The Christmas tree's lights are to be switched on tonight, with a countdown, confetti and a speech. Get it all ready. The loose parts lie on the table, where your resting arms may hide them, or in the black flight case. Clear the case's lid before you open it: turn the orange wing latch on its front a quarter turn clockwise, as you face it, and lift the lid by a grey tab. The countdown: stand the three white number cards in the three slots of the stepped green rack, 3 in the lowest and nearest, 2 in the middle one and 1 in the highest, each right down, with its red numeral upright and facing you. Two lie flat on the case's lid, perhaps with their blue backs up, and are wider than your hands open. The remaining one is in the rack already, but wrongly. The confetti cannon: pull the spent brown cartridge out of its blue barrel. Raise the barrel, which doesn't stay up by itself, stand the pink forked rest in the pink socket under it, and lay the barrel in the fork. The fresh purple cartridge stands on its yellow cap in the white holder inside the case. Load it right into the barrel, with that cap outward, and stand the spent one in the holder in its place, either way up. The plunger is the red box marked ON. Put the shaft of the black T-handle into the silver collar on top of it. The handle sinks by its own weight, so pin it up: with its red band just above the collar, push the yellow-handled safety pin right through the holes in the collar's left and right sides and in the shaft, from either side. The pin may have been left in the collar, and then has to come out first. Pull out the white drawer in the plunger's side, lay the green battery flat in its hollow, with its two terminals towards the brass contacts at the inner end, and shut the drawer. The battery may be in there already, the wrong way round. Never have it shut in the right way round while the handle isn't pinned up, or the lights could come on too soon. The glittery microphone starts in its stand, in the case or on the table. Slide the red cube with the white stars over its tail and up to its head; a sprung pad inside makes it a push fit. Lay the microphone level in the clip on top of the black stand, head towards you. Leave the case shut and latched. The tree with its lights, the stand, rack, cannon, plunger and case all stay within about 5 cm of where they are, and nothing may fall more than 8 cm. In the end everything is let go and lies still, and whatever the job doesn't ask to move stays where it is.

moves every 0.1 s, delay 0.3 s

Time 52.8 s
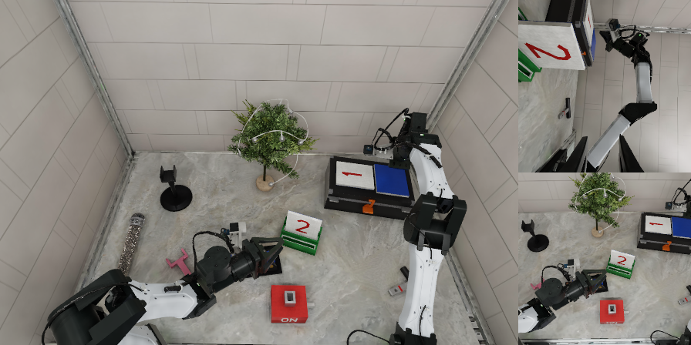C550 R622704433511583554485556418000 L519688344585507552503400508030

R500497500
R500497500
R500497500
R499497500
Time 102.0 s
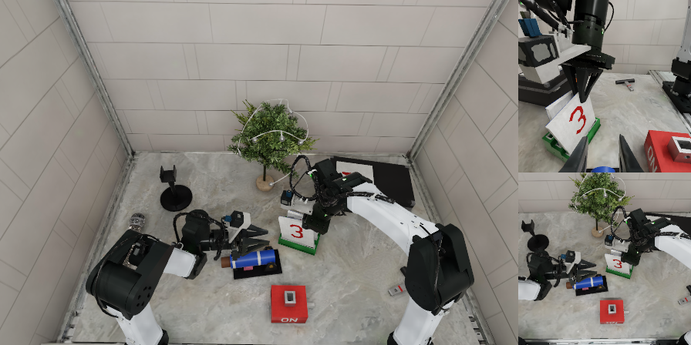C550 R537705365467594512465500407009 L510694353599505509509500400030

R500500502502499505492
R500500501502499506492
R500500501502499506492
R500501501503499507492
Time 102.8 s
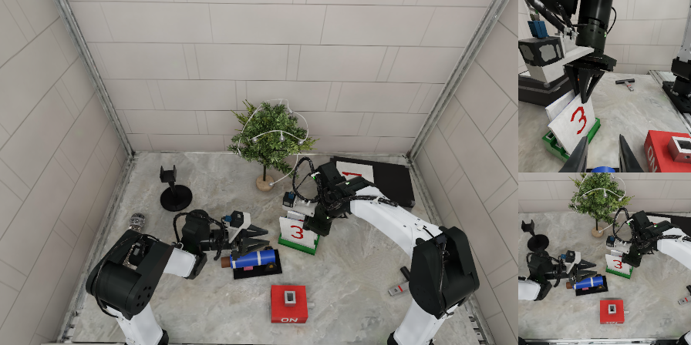C550 R538706365463592515464501407009 L510694353599505509509500400030

R502500500503498506492
R502499499503498506492
R502499499503498506492
R503499499503498505492
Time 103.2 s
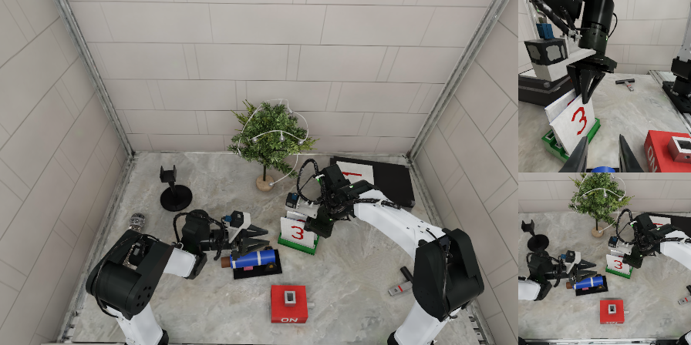C550 R539708365460590516464500407009 L510694353599505509509500400030

R503499499503498505492
R505500498503499505492
R506500497502499504492
R505499497502499503492
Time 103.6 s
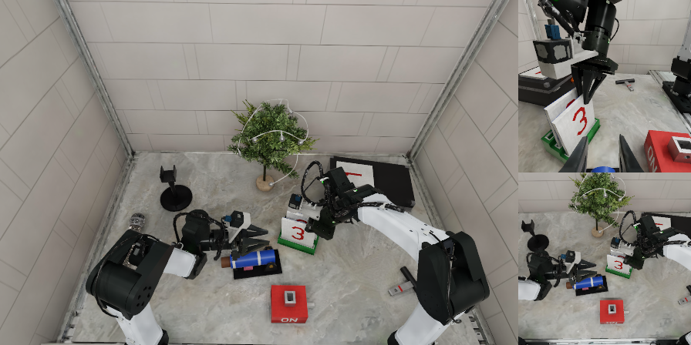C550 R539708365456588517464500407009 L510694353599505509509500400030

R504498498
R503498498
R503498498
R503498498
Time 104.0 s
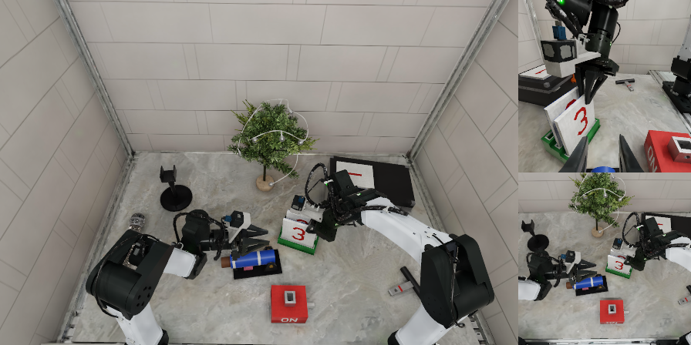C550 R540709364454587518464500407009 L510694353599505509509500400030

R503498498
R503498498
R503498498
R502497499
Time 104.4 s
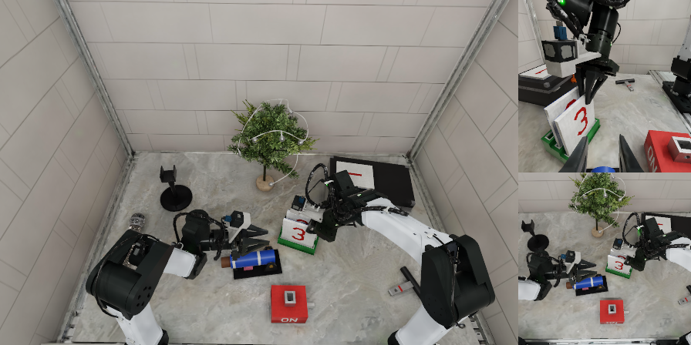C550 R540709364453586519464501407009 L510694353599505509509500400030

R502497499
R502497499
R501497500
R501497500
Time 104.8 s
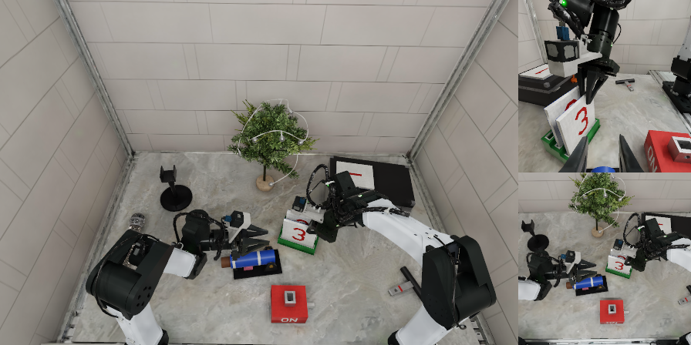C550 R540709364453586519465501406009 L510694353599505509509500400030

R501497501
R500497501
R500498501
hold
hold
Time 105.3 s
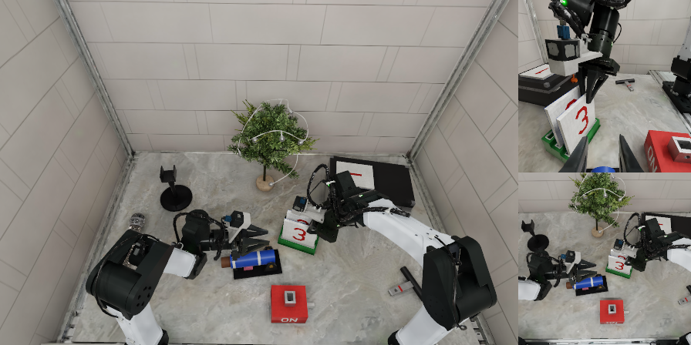C550 R541709364453586519465501406009 L510694353599505509509500400030

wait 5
R499499501500500500514
R500499501500500500510
R500499501500500500508
R499498503
R499498503
R499498503
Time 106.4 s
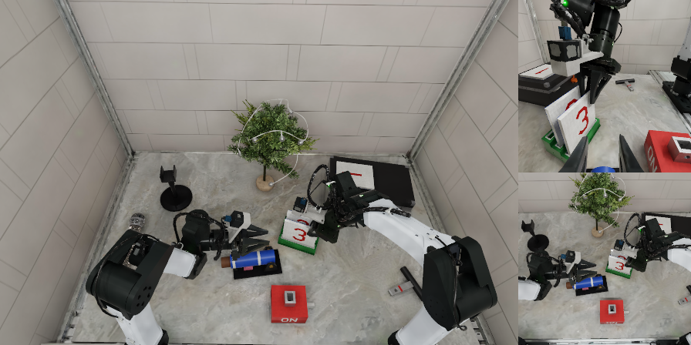C550 R541709363453587517465500406019 L510694353599505509509500400030

R499499502
R499500502
hold
hold
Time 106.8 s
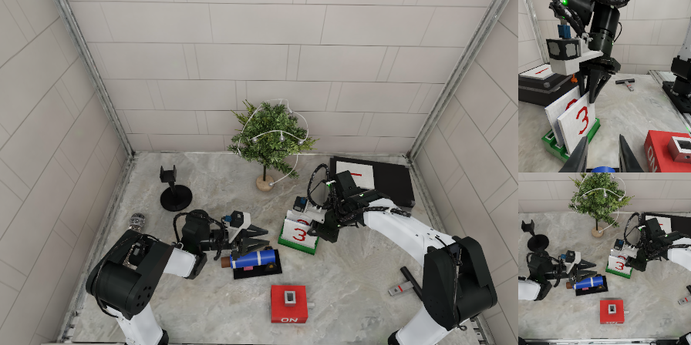C550 R541708363453586518465500406019 L510694353599505509509500400030

hold
R505493495499499500500
R512485490498499499500
R517475488497500500500
R519468487497501500500
R519470495495509501500
R518476500491517502500
R520485510487528503500
R522490518484536504500
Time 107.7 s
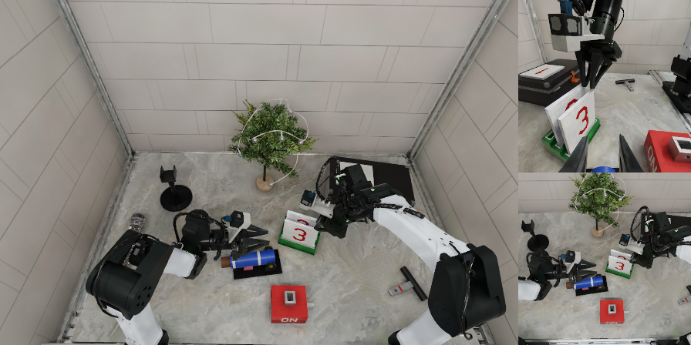C550 R547698364454586521461502408019 L510694353599505509509500400030

R523496526483542504481
R523502530481545505481
R523510532481546505494
R523512532481546506500
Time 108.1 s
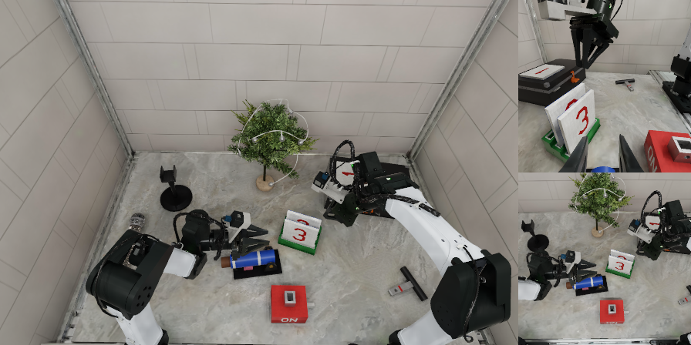C550 R553690370457585529435494424006 L510694353599505509509500400030

R523512534483546506500
R523512536484547507500
R523514537486547507500
R524516537487548508500
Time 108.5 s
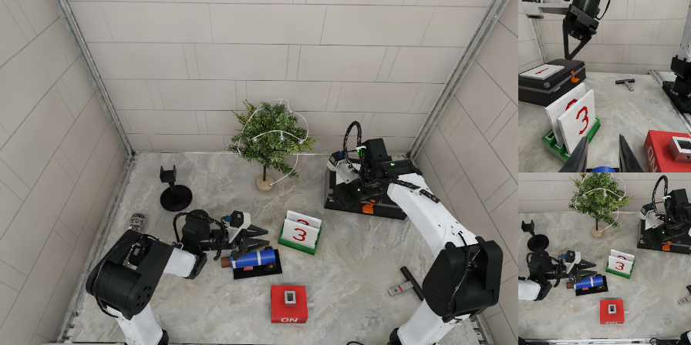C550 R559689382465587535410480460000 L510694353599505509509500400030

R524517537488548509500
R524517539490548510500
R524518540492548510500
R524518540493548511500
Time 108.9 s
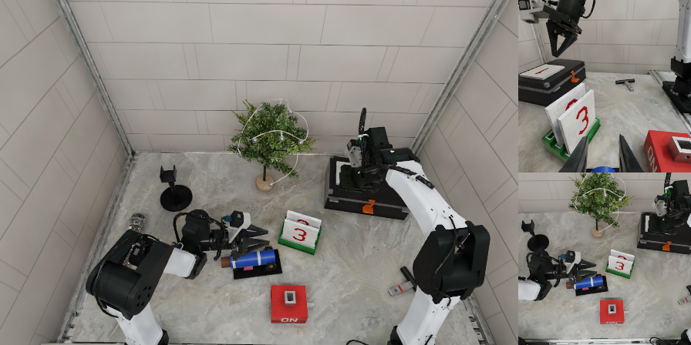C550 R566689394474588541405469505000 L510694353599505509509500400030

R524518541495548512500
R524517542497548512500
R524517542499548513500
R524517542500547513500
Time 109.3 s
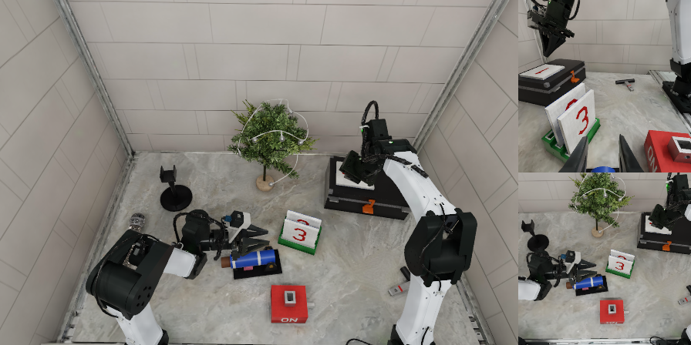C550 R573691406483587545421461547000 L510694353599505509509500400030

R525518541502547514500
R526518541503547514500
R526519539505545514500
R526520539506544514500
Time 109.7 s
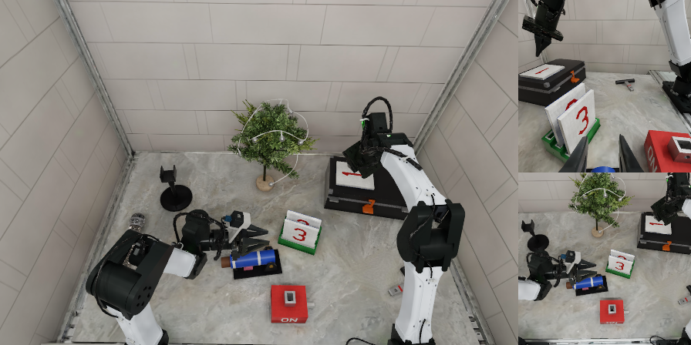C550 R579692419493585552455451574000 L510694353599505509509500400030

R523523535506538512500
R521525534506533510500
R516528528503524506500
R512530523502516503500
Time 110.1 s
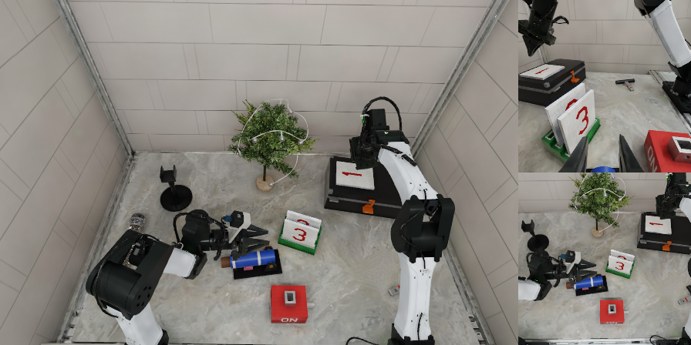C550 R586694430503581558495442581000 L510694353599505509509500400030

R509525515500510501500
R508521508499506499500
R507516505499504498500
R507515504499503497500
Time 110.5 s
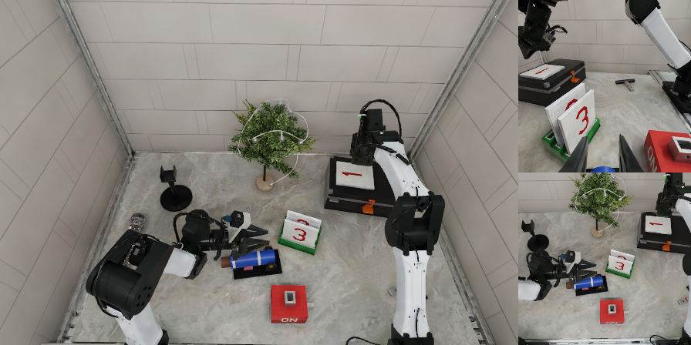C550 R589699437508579560513439578000 L510694353599505509509500400030

R506515503498503497500
R506515503498503497500
R505515502498502498500
R503513500
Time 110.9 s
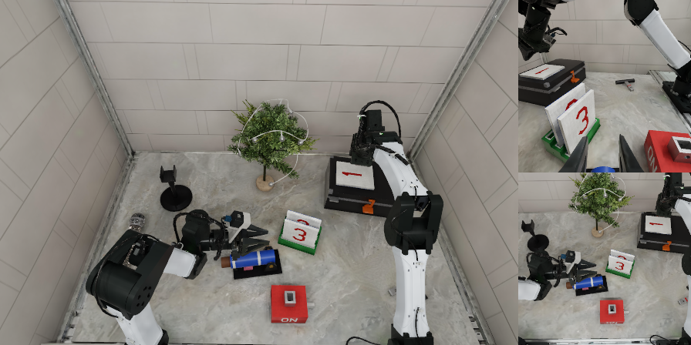C550 R589699437509579561515439577000 L510694353599505509509500400030

R502507500
R501504499
R500505499
R500505499
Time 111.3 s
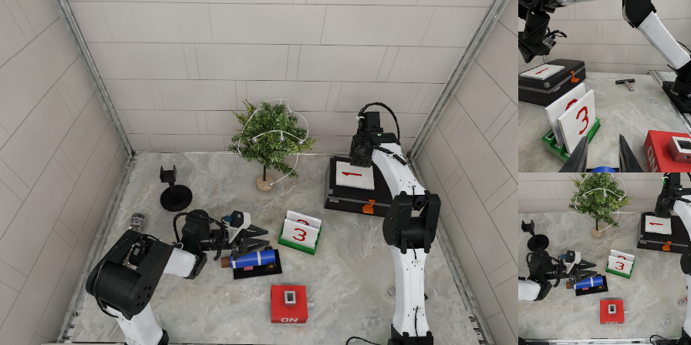C550 R590702438511579560515439578000 L510694353599505509509500400030

R500505498
R500504498
R500503499
hold
hold
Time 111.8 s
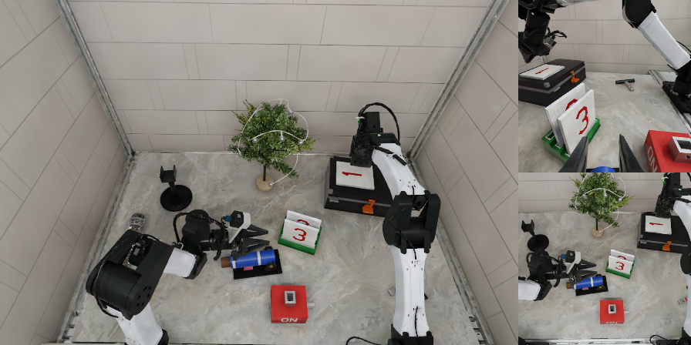C550 R591703438511580560515439578000 L510694353599505509509500400030

hold
hold
hold
hold
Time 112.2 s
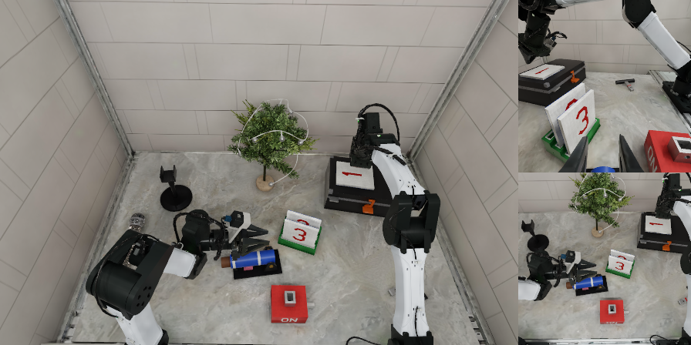C550 R591703438511580559515440578000 L510694353599505509509500400030

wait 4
R499504501
R499509503502499500500
R499513502
R499517501501500500500
R499508500
R498499502504500500500
R497496497504500500500
R495496489
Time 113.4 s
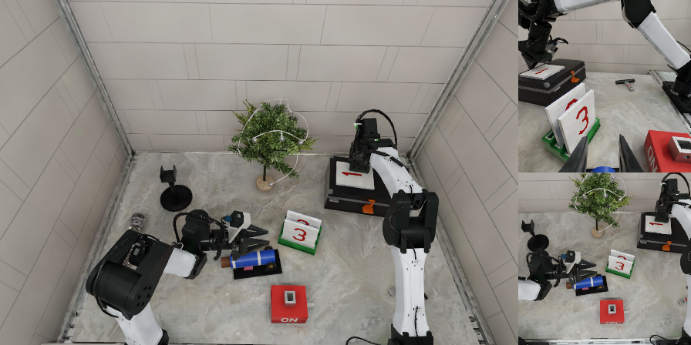C550 R591710437512581558515441580000 L510694353599505509509500400030

R494496480
R494495475
R495496470
R493496468
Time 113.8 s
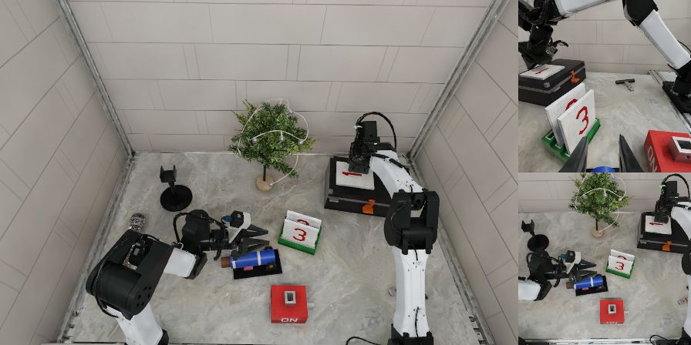C550 R591710438511578562515437576000 L510694353599505509509500400030

R492497466
R490497464
R490497465498499500500
R490498467
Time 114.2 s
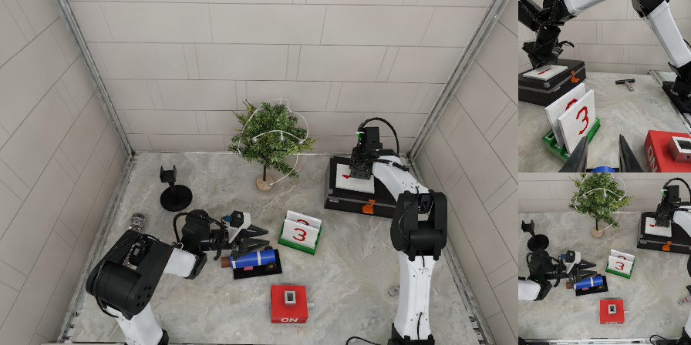C550 R591710431512578562516437576000 L510694353599505509509500400030

R492498472497499500500
R492498475
R492498476
R492499475
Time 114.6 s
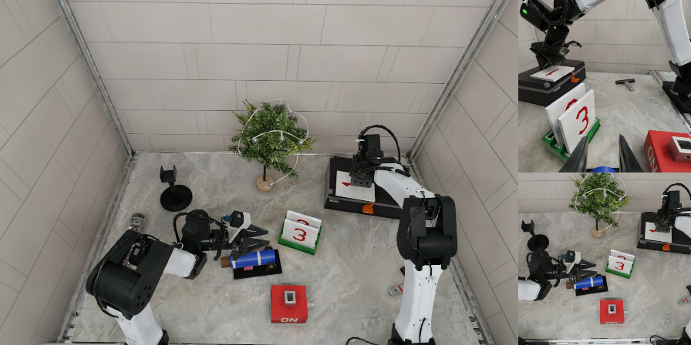C550 R589710423512578561516438577000 L510694353599505509509500400030

R492500477496499499500
R493500481496499499500
R494496486496500499500
R495493487495500499500
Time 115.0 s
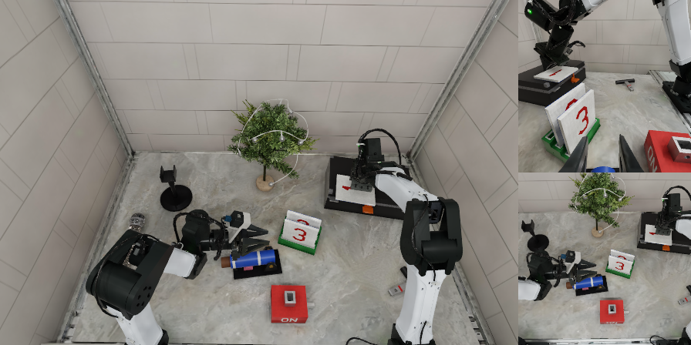C550 R589710419511579561516438577000 L510694353599505509509500400030

R495484489496499500500
R495475491
R494469492501499499500
R493465494504499499500
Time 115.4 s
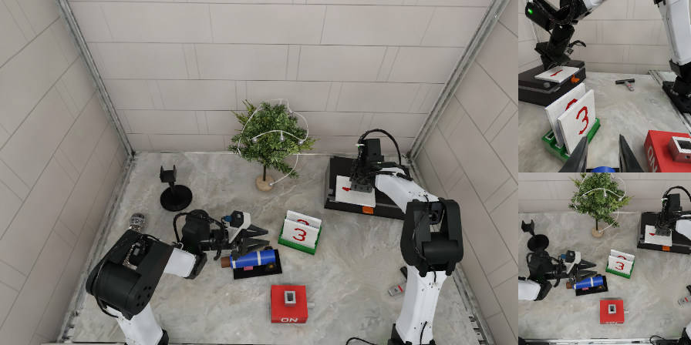C550 R589710418512580558516440579000 L510694353599505509509500400030

R492461486509498498500
R491452479513498497500
R491450467518497496500
R491452464521497495500
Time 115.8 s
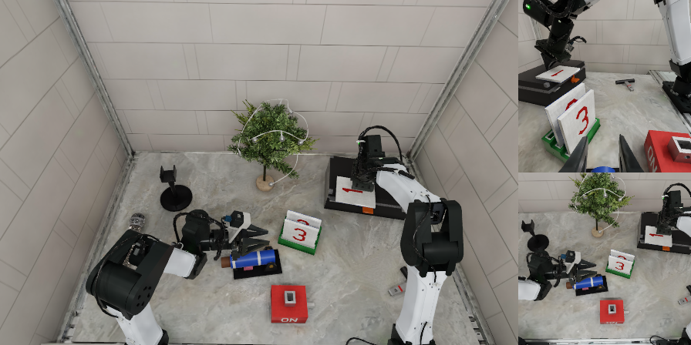C550 R588707416512582556515442580000 L510694353599505509509500400030

R492462464522497494500
R492469469522498494500
R493476475522498495500
R494478479522499496500
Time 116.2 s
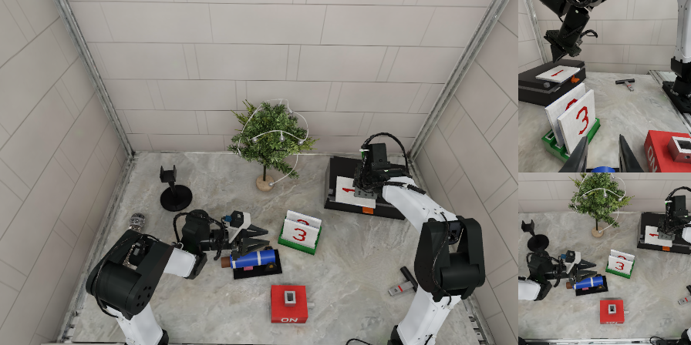C550 R586698403513574566511433573000 L510694353599505509509500400030

R495479484523499496540
R494479488524499497540
R493479491524500498540
R493480493524500498535
